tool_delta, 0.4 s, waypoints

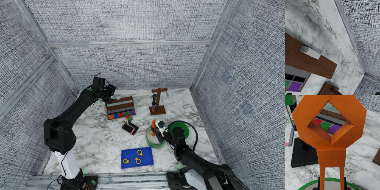R 73 730 337, -69 30 66, 69 -1 72, 30. L -216 643 569, 34 71 62, 38 -70 60, 86. Camera 846, -1 76 66, 100 1 0

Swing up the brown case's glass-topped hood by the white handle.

R495499499500500500498 L500500500
